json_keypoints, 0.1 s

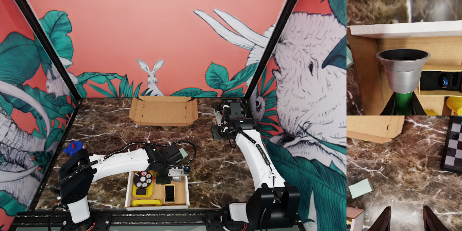R 331 -271 192, 49 8 -87, 17 -98 0, 42. L 173 -40 58, 6 -21 -98, -100 0 -6, 21. Camera -126 -58 870, 64 -1 -77, -1 -100 0
{"right": {"points": [271.6, -281.5, 296.1, 325.4, -240.8, 192.1, 336.2, -301.7, 192.3]}, "left": {"points": [166.6, -14.9, 174.7, 152.9, -40.4, 56.5, 193.8, -40.4, 58.9]}}

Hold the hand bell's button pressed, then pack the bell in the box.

{"right": {"points": [271.6, -281.4, 296.0, 325.3, -240.4, 192.0, 336.2, -301.9, 192.1]}, "left": {"points": [176.9, -20.8, 163.2, 175.9, -51.5, 46.8, 195.9, -51.2, 48.3]}}
